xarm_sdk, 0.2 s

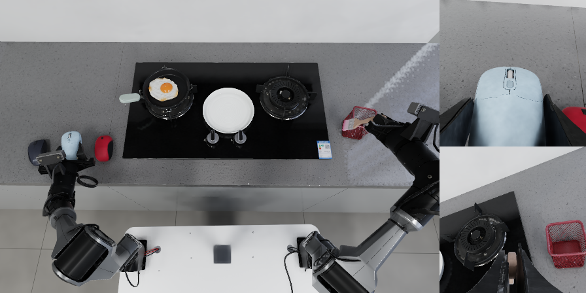R 295 -394 285, 84 2 -54, -19 -93 -33, 5. L 312 480 76, 91 20 -37, 19 -98 -9, 55. Camera -3 4 893, 36 0 -93, -1 -100 -1
right.set_servo_cartesian([294.9, -393.9, 284.6, -148.9, -50.9, -36.6])
right.set_gripper_position(45)
left.set_servo_cartesian([312.2, 480.1, 75.8, -166.8, -67.9, -1.6])
left.set_gripper_position(470)

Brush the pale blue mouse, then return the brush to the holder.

right.set_servo_cartesian([303.2, -433.9, 283.2, -146.3, -48.2, -43.0])
right.set_gripper_position(0)
left.set_servo_cartesian([325.4, 486.6, 71.5, -168.0, -67.8, -3.5])
left.set_gripper_position(124)
